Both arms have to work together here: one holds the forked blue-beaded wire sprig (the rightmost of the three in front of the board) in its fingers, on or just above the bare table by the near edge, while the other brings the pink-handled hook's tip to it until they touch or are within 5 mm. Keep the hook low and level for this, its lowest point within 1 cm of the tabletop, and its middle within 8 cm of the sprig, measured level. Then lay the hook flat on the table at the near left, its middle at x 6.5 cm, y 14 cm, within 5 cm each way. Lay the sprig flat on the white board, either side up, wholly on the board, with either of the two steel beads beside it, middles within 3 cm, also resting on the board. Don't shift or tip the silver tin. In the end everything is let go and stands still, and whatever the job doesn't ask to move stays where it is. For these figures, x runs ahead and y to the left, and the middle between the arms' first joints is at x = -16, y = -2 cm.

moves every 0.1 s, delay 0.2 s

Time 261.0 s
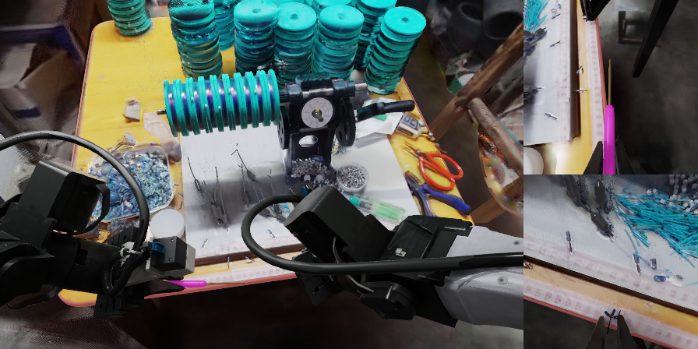C558 R520637296480590538589501545009 L476627287572569503504500400009

L515507506495484502500
R499497501 L514506509497485501500
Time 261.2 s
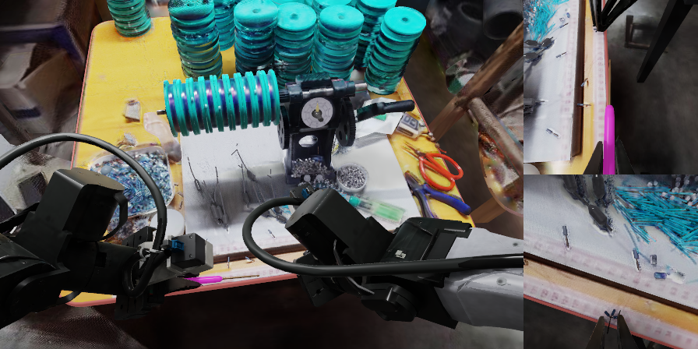C558 R521638296481591537589500545009 L480628287572569506510498401009

R498496502 L513504509498486500500
R498495502 L510505508498487501500
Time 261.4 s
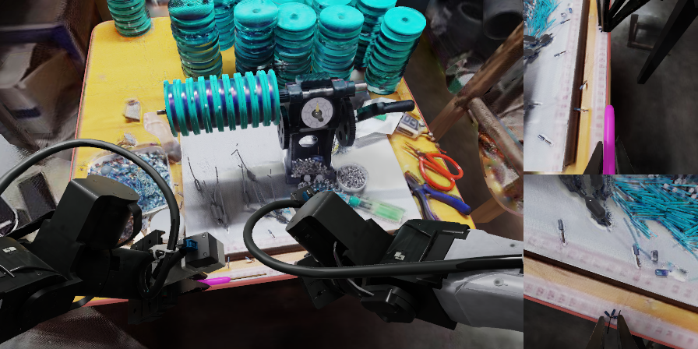C558 R521639296481591537589500545009 L483629288571569510516497401009

R498495502 L509503508499489501500
R498495502 L508501508500491500500
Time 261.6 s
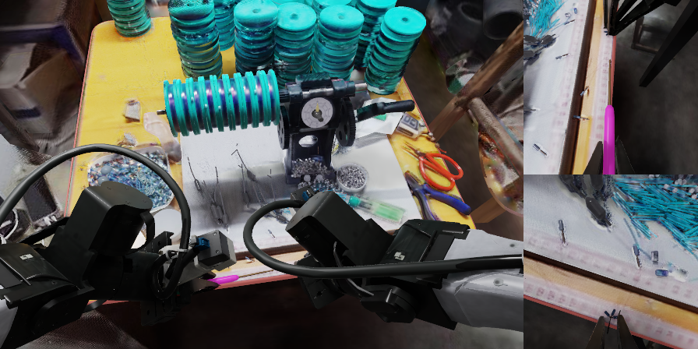C558 R521639296481591537589500545009 L485631288570570513522496402009

R499495502 L506499508501492500500
R498495502 L506499507501494500500
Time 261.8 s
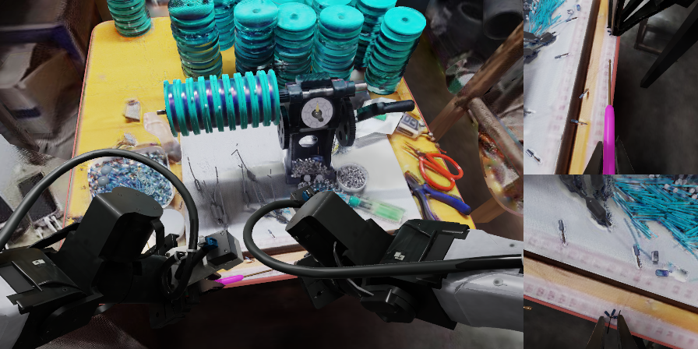C558 R521639296481591537589500545009 L487632289569570515525495403009

R498495501 L506499507501496500500
R498495501 L506498507502497499500
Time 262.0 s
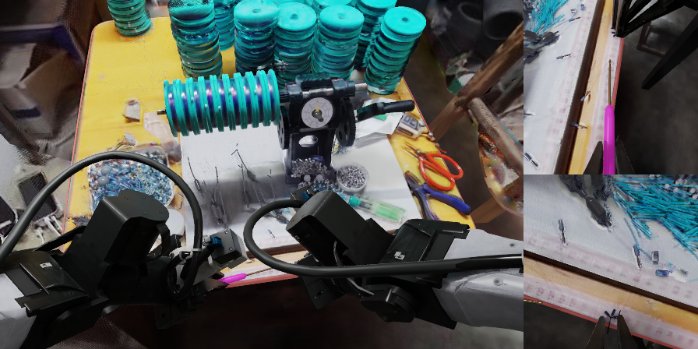C558 R521639296481591537589501546009 L488633289569571517528495404009

R498495501 L506496508502498499500
R498495502 L506494507503499499500
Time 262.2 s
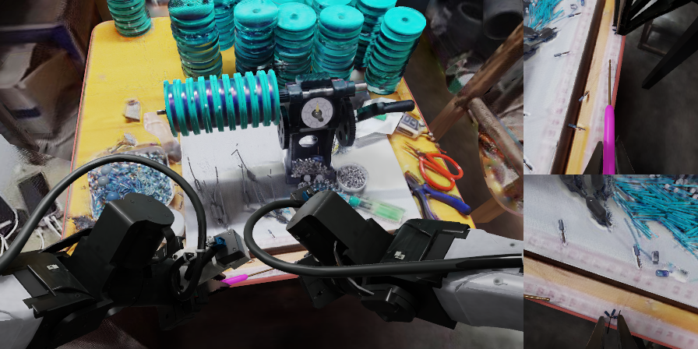C558 R521639296481591537589501546009 L488634289568571517529495404009

R498495501 L505494507
R499495502 L505491508503499498500
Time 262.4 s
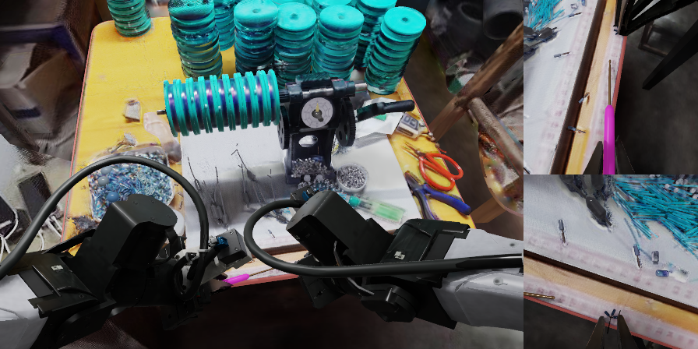C558 R521639296481591536589501546009 L488635289568572517530494405009

R499495502 L505491508503499498500
R499495502 L505490508503499498500
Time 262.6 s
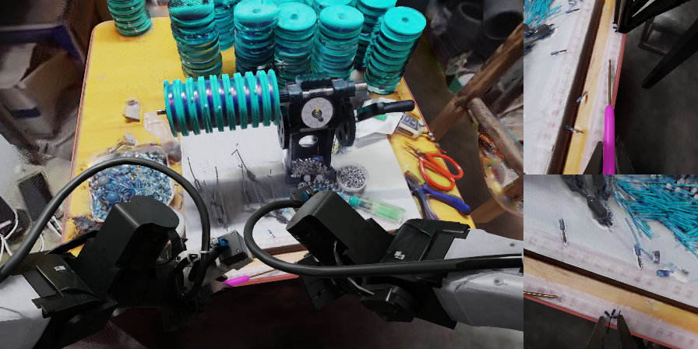C558 R521639295480591536589501546009 L489635289567572517529494405009

R499495502 L505490508503499498500
R499495502 L505490508503499498500
R499495502 L505490508503499498500
R498496501 L505490508504500498500
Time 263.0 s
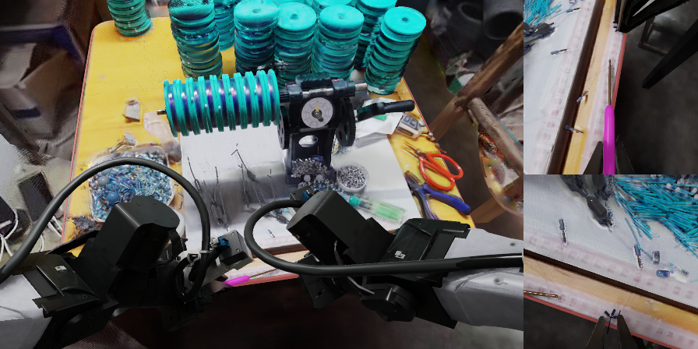C558 R521639296480591536589501546009 L489635289567572517530494405009

R498497501 L505490508504500498500
R499498500 L505490507503500498500
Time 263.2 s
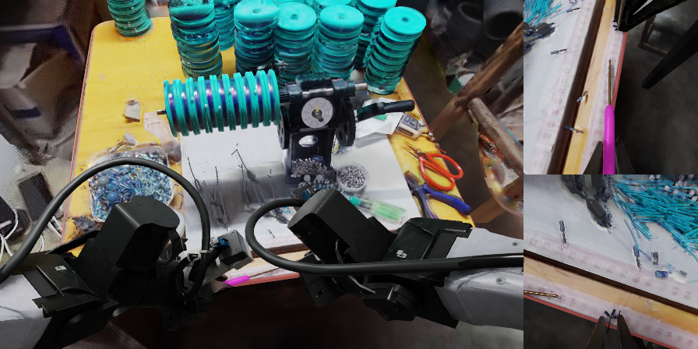C558 R521638296480591537589501546009 L489635289567572517530494405009

L505490507503500498500
R499498500 L505490507503500498500
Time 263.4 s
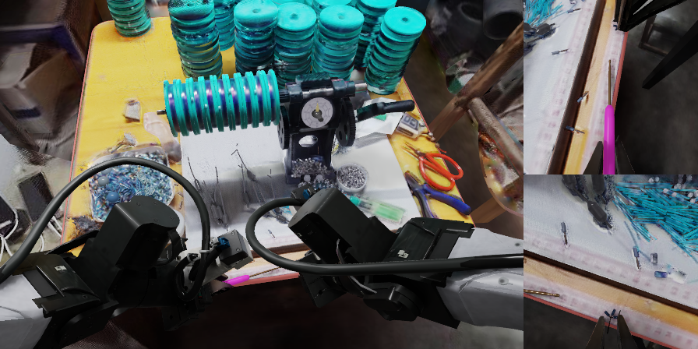C558 R521638296479591537589502546009 L489635289567572517530494405009

L505490507503500498500
L505490507503500498500
L505490507503500498500
L505490507503500498500
L504492506503500498500
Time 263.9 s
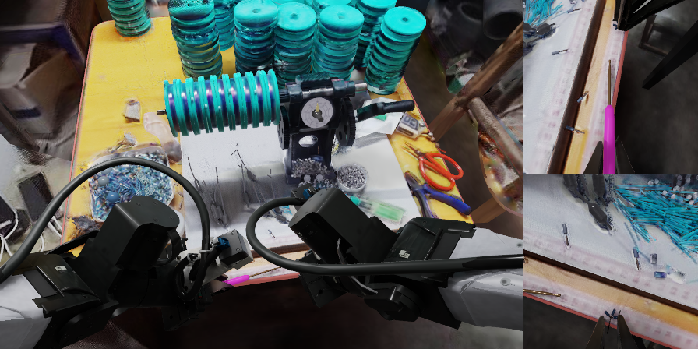C558 R521638296479591537589502546009 L489635289568572517530494405009

L502495504
L501496502
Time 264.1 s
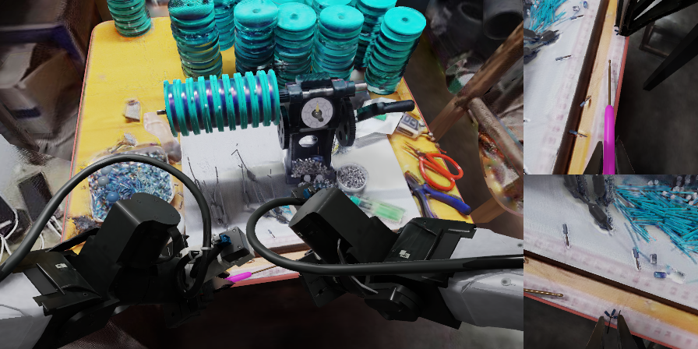C558 R521638296479591537589502546009 L490634290568571518530495405009

L500497502
L500497502
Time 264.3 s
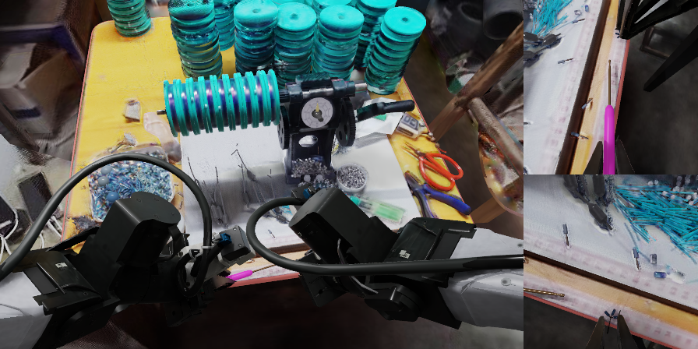C558 R521638296479591537589502546009 L490633290568571518530495405009

L500497502
L500497502
L500497502
L500497502
L507499501
L514502500502500498500
L517505500
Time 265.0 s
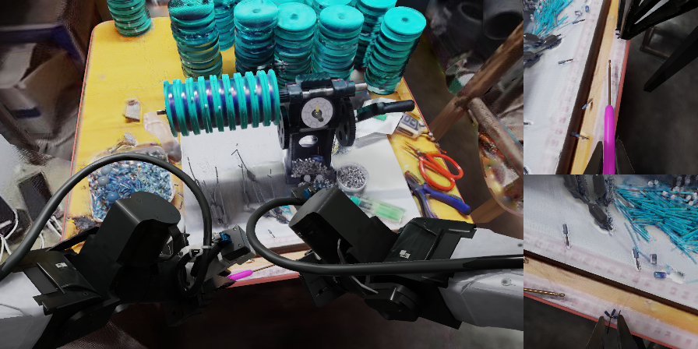C558 R521638296479591537589502546009 L490633291569570519530496405009

L515511498498499500500
L509511499497498501500
